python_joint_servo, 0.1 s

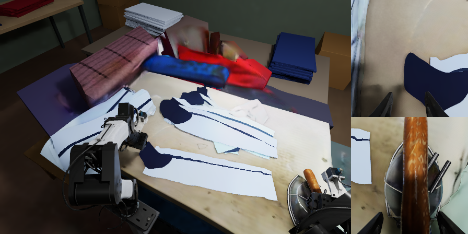R joints -35 93 64 -49 -21 -53, 301 -359 90, 36 19 -91, 35 -94 -5, 75. L joints 32 66 36 -38 10 20, 225 329 74, 41 7 -91, 17 -99 1, 45. Camera -157 -62 775, 61 34 -72, 49 -87 0
right.servo_j([-0.619, 1.629, 1.109, -0.846, -0.370, -0.928])
right.gripper.move(0.075)
left.servo_j([0.560, 1.148, 0.630, -0.655, 0.167, 0.351])
left.gripper.move(0.045)

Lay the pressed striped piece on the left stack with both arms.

right.servo_j([-0.624, 1.543, 1.191, -0.961, -0.375, -0.940])
right.gripper.move(0.076)
left.gripper.move(0.044)
